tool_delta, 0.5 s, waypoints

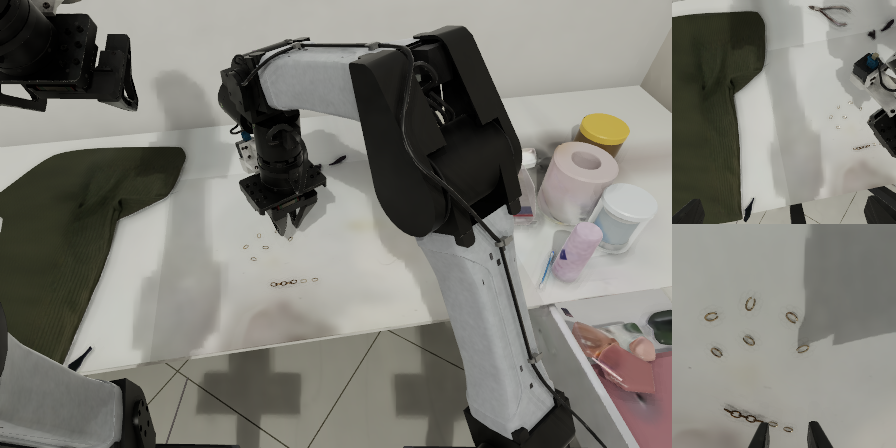R -75 495 461, -2 100 2, 83 0 56, 24. L -260 255 412, 1 88 48, 100 0 -2, 94. Camera 560, 0 73 68, 100 1 0

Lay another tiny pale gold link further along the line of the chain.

R523510538499495623501 L500500500500500500501
